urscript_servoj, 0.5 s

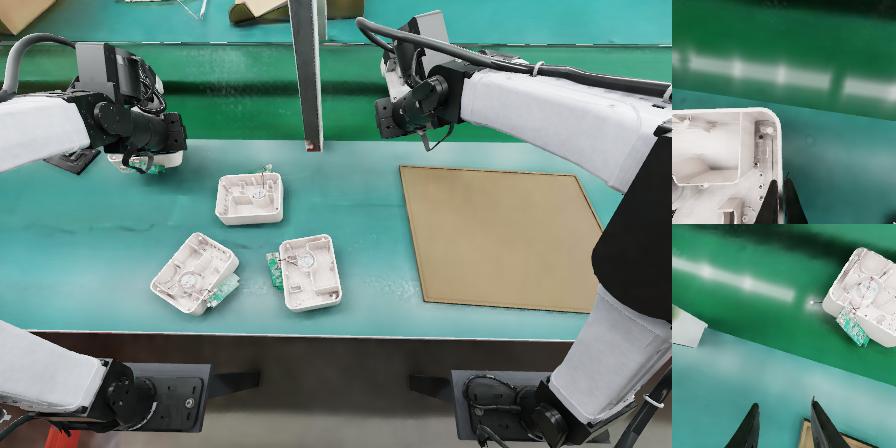R joints 24 119 94 -31 5 6, 490 -101 106, 55 17 -82, 30 -96 -1, 34. L joints 0 104 69 -20 -5 -7, 459 329 88, 58 10 -81, 16 -99 -1, 3. Camera 56 -7 552, 43 2 -90, 2 -100 -1
servoj([0.4221, 2.0698, 1.6378, -0.5341, 0.0787, 0.1034]) # right
rq_move(161) # right
servoj([0.0033, 1.8173, 1.2087, -0.3505, -0.0841, -0.1227]) # left
rq_move(246) # left

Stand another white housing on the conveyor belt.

servoj([0.5514, 1.9427, 1.4860, -0.5039, 0.0662, 0.0844]) # right
rq_move(158) # right
servoj([0.0444, 2.1160, 1.6088, -0.4403, -0.0118, -0.0272]) # left
rq_move(255) # left
